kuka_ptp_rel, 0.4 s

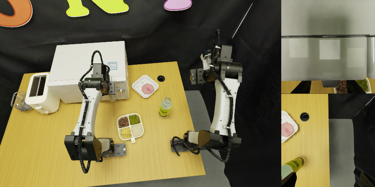R joints -14 76 97 -84 -6 -11, 271 -279 316, 48 -2 -88, -2 -100 1, 94. L joints -5 75 72 -63 -1 -5, 298 209 208, 41 -1 -91, 0 -100 1, 52. Camera -136 39 954, 47 -2 -88, -7 -100 -2

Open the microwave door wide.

L: PTP_REL {A1 -0.01, A2 0.42, A3 -2.34, A4 2.63, A5 0.00, A6 -0.11}
L: GRIP(51.5)
